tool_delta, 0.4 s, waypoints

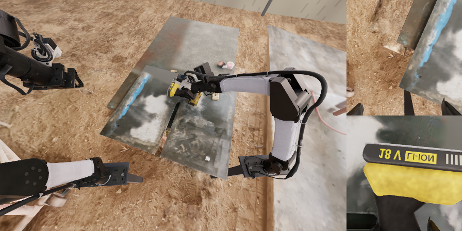R 65 569 476, -64 70 32, 31 -15 94, 44. L -361 332 302, -3 90 42, 100 -1 9, 82. Camera 648, 2 87 49, 100 -2 0

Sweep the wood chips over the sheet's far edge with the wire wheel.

R480492508501495501456 L500500500500500500501
